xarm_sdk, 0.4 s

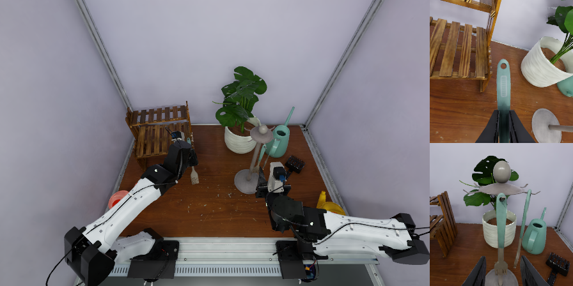R 201 -127 338, 100 4 -4, 4 -100 2, 38. L 331 163 269, 84 -13 -53, 4 -95 30, 13. Camera -116 52 883, 63 0 -78, 0 -100 0
right.set_servo_cartesian([201.4, -127.2, 338.3, 154.5, -87.2, 28.1])
right.set_gripper_position(359)
left.set_servo_cartesian([330.6, 163.4, 268.5, 150.7, -52.3, 26.2])
left.set_gripper_position(118)

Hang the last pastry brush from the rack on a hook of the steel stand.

right.set_servo_cartesian([201.4, -127.2, 338.1, 154.4, -87.2, 28.2])
left.set_servo_cartesian([309.2, 110.5, 332.1, 134.1, -66.9, 20.7])
left.set_gripper_position(0)
